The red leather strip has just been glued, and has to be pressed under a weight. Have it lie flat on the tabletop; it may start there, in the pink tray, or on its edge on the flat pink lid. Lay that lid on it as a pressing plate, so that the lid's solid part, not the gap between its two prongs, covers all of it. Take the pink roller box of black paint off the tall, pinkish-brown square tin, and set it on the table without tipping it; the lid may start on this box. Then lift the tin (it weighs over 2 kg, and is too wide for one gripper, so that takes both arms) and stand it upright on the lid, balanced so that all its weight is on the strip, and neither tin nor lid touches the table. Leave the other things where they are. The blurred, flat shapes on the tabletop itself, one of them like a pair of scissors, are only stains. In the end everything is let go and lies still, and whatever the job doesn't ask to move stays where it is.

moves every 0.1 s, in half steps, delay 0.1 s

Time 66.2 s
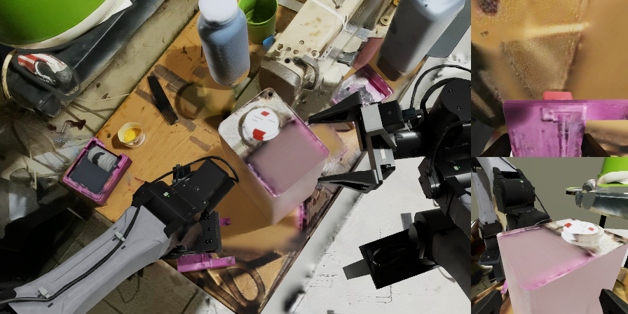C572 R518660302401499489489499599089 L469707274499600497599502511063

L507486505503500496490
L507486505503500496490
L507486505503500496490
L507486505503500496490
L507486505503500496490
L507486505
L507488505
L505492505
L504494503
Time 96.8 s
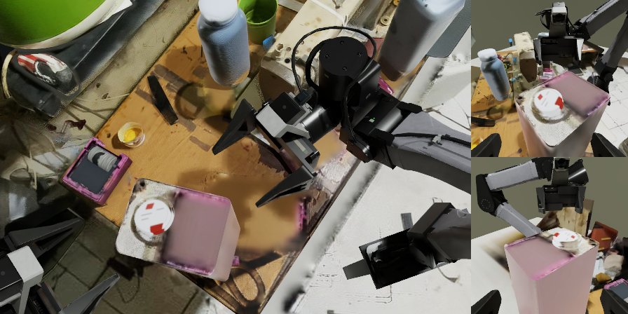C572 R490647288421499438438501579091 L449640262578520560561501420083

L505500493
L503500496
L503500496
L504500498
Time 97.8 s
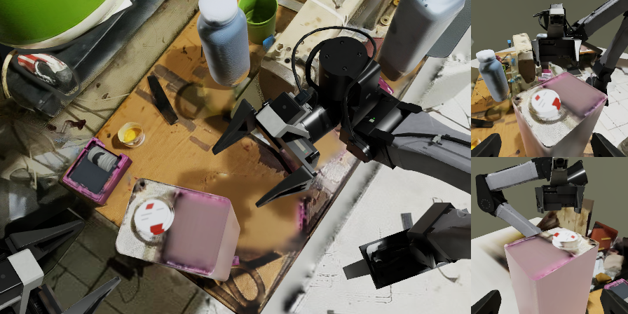C572 R490647288421499438438501579091 L450639262578520559560501420083

hold
hold
L498504502
hold
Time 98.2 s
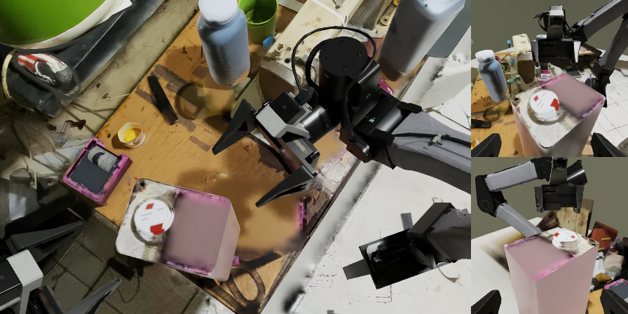C572 R490647288421499438438501579091 L450639261578519559560500420083

hold
hold
hold
hold
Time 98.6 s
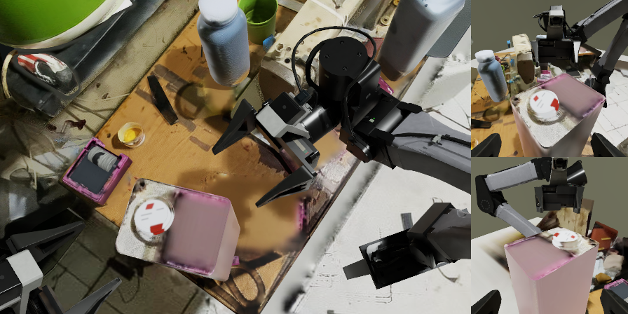C572 R490647288421499438438501579091 L450639261578519559560499420083

done
